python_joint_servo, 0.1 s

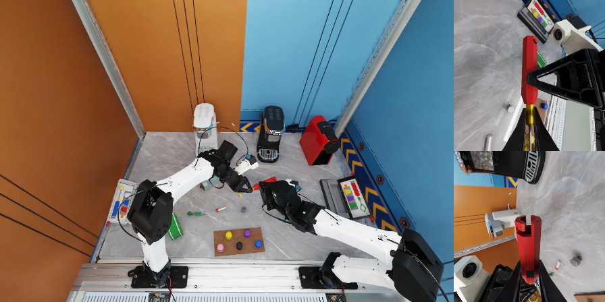R joints 46 70 38 0 18 102, 293 -77 163, 78 37 -50, -46 -21 -87, 24. L joints -35 104 84 -45 43 11, 279 -26 161, -14 -73 -67, -78 -34 53, 11. Camera -123 59 877, 64 1 -76, 1 -100 0
right.servo_j([0.808, 1.223, 0.671, 0.007, 0.315, 1.781])
right.gripper.move(0.024)
left.servo_j([-0.610, 1.814, 1.466, -0.779, 0.744, 0.184])
left.gripper.move(0.011)

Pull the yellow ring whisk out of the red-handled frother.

right.servo_j([0.806, 1.222, 0.670, 0.006, 0.318, 1.782])
right.gripper.move(0.001)
left.servo_j([-0.599, 1.789, 1.433, -0.780, 0.744, 0.194])
left.gripper.move(0.000)
